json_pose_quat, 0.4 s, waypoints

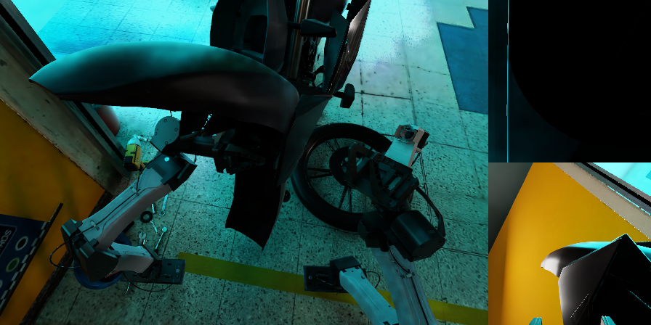R 114 -187 915, 16 58 80, 71 49 -51, 38. L 181 -35 800, -25 -95 20, -92 30 26, 47. Camera -105 -13 1268, 49 3 -87, 5 -100 -1
{"right": {"position": [0.114, -0.187, 0.915], "rotation": [0.862, -0.316, -0.050, -0.392], "gripper": 0.038}, "left": {"position": [0.181, -0.035, 0.800], "rotation": [0.672, 0.450, -0.446, 0.384], "gripper": 0.047}}

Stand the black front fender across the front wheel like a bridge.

{"right": {"position": [0.060, -0.187, 0.919], "rotation": [0.919, -0.254, -0.083, -0.291], "gripper": 0.037}, "left": {"position": [0.173, -0.031, 0.822], "rotation": [0.677, 0.438, -0.435, 0.401], "gripper": 0.004}}
